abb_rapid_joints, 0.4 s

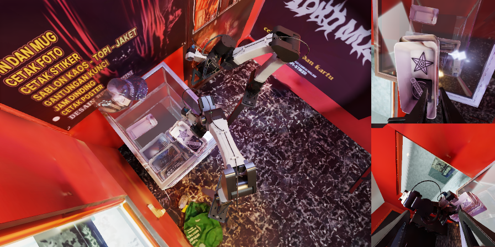R joints 7 80 32 68 -72 80, 282 -116 283, 18 98 10, 50 0 -87, 92. L joints -56 99 78 -62 -17 -35, 232 56 119, 31 7 -95, -31 -93 -17, 23. Camera 196 300 1022, 9 -27 -96, -94 -33 0
T_ROB_R: MoveAbsJ [6.6,80.1,32.0,67.9,-71.8,79.6], vmax, fine, tool0;
T_ROB_R: g_MoveTo 91.6;
T_ROB_L: MoveAbsJ [-55.7,99.1,78.1,-62.1,-17.4,-35.2], vmax, fine, tool0;
T_ROB_L: g_MoveTo 23.2;

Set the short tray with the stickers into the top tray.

T_ROB_R: g_MoveTo 92.2;
T_ROB_L: MoveAbsJ [-53.4,92.5,83.7,-70.7,-17.0,-32.8], vmax, fine, tool0;
T_ROB_L: g_MoveTo 24.4;
